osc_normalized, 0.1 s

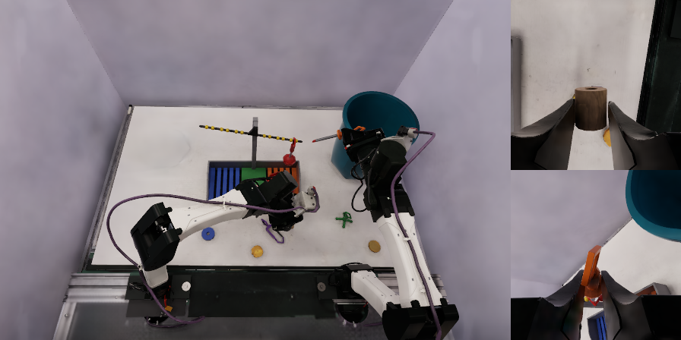R 371 -262 349, 99 -1 -16, -14 -56 -81, 15. L 179 -105 126, -4 -64 -76, -98 -11 14, 32. Camera -116 20 987, 49 -2 -87, 0 -100 2

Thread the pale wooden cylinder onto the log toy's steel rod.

[-0.069, 0.106, -0.067, 0.133, -0.003, 0.091, 1.00, -0.021, 0.118, 0.094, 0.034, 0.047, 0.079, 1.00]
